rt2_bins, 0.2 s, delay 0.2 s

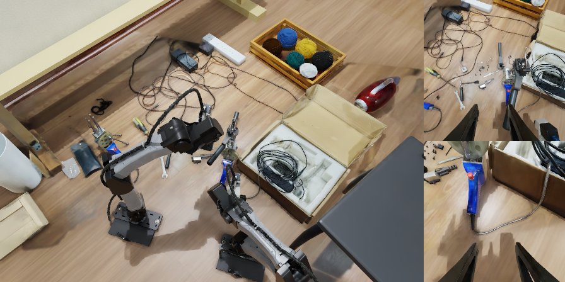R 160 -133 111, 59 5 -80, 9 -100 0, 53. L 269 10 348, 67 -2 -74, -2 -100 0, 42. Camera -264 -190 1260, 48 16 -86, 29 -96 -1

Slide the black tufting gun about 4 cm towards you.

0 132 139 122 127 125 127 111 130 115 127 129 125 129 141
